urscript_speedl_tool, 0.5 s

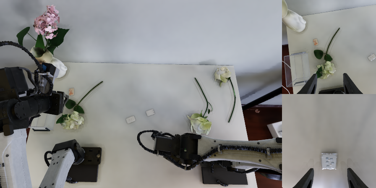R 149 756 26, 0 100 0, 53 0 85, 57. L -275 550 194, 9 87 49, 99 -1 -17, 45. Camera 786, 1 94 35, 100 -1 0

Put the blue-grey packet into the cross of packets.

speedl(in_tool([-0.002, 0.000, 0.001, 0.00, -0.01, 0.00]), a=5) # right
rq_move(102) # right
speedl(in_tool([-0.001, -0.001, -0.002, 0.01, 0.01, 0.00]), a=5) # left
rq_move(132) # left
